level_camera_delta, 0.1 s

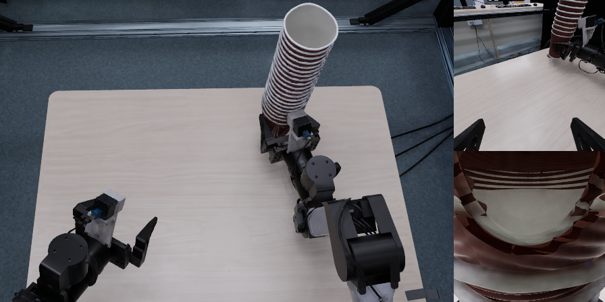R 157 990 605, -34 -8 94, 94 0 34, 77. L -133 931 359, 46 30 84, 88 -1 -48, 94. Camera 1091, 4 89 46, 100 -4 0

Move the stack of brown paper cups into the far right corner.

R579493513502515500498 L500500500500500500501
